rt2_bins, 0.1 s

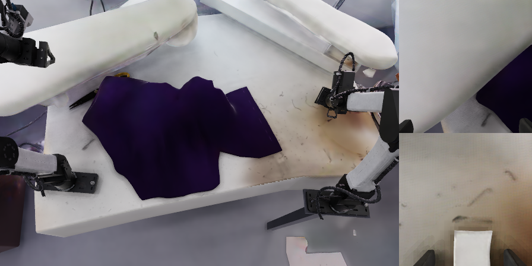R 416 -491 14, 56 -24 -80, -39 -92 0, 60. L 281 500 320, 48 0 -88, -2 -100 -2, 94. Camera -187 -3 899, 42 2 -91, 8 -100 1

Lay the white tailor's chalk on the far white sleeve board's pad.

0 128 128 128 128 128 128 187 128 128 128 128 128 128 0
